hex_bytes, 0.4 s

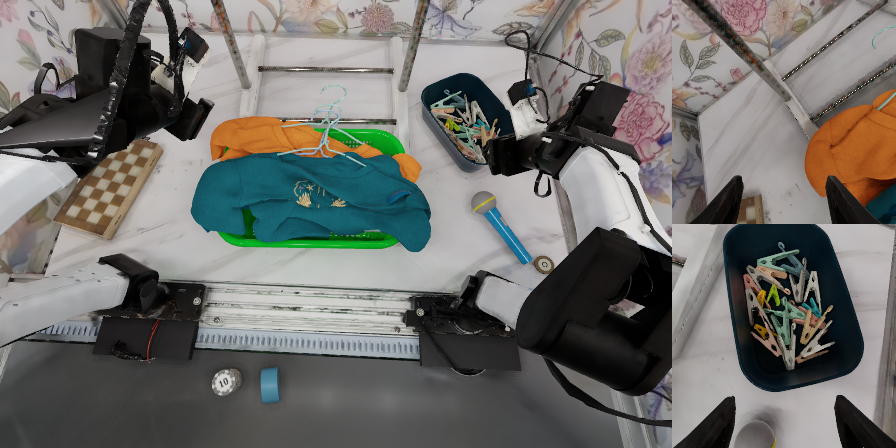R 327 563 397, -8 76 64, 96 -11 25, 71. L -245 457 428, 14 60 79, 80 40 -45, 63. Camera 700, 0 92 38, 100 0 0

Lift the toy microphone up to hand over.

52574D60B9685076D342F942C21621481824DB4594
